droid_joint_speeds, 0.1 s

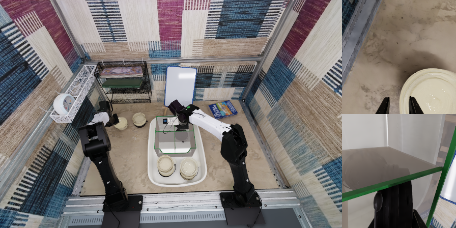R joints 41 121 110 -57 19 -53, 414 -28 142, 47 -2 -88, 88 0 47, 27. L joints 16 122 92 -30 -3 -5, 498 460 62, 45 19 -87, 38 -93 0, 25. Camera -138 43 891, 64 0 -77, -3 -100 -2

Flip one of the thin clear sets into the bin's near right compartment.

[0.00, -0.01, -0.04, 0.05, 0.01, 0.01, 0.85, -0.01, 0.00, -0.01, 0.01, 0.00, -0.01, 0.73]
